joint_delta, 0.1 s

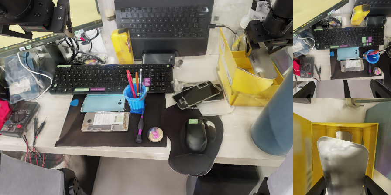R joints -7 108 102 -69 0 -15, 410 -255 160, 24 -1 -97, 13 -99 5, 59. L joints 12 77 100 -84 7 10, 278 252 303, 47 -1 -88, 0 -100 2, 92. Camera -80 1 530, 64 10 -77, 9 -99 -5

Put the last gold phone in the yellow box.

R485457442603465496489 L500500500500500500501
